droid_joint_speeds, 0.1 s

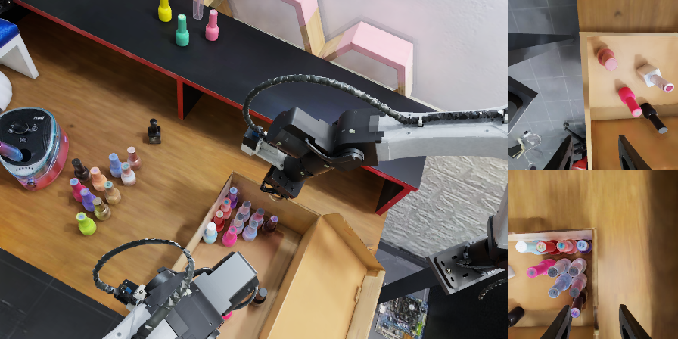R joints 55 121 90 -37 4 12, 292 -9 166, 28 27 -92, 67 -74 -1, 45. L joints -68 71 40 -58 0 -110, 69 230 169, 1 -2 -100, 67 -74 2, 43. Camera 17 247 815, 41 -31 -86, -35 -92 17

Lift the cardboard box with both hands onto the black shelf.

[0.02, 0.00, -0.04, 0.05, 0.03, 0.00, 0.52, 0.01, -0.01, -0.05, 0.07, 0.02, 0.01, 0.55]
